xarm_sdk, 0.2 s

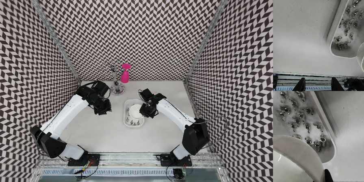R 259 -99 147, 11 27 -96, -41 -87 -29, 6. L 243 142 225, 10 -24 -96, 33 -91 26, 36. Camera -117 -49 878, 63 1 -77, 0 -100 0
right.set_servo_cartesian([258.7, -98.9, 147.1, -163.0, 0.7, -25.0])
right.set_gripper_position(57)
left.set_servo_cartesian([243.4, 141.5, 225.3, 164.7, -0.4, 20.4])
left.set_gripper_position(331)

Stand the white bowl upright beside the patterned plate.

right.set_servo_cartesian([265.9, -142.5, 146.4, -163.5, 0.4, -37.0])
right.set_gripper_position(0)
left.set_servo_cartesian([232.8, 161.9, 224.7, 165.0, 0.3, 21.9])
left.set_gripper_position(342)
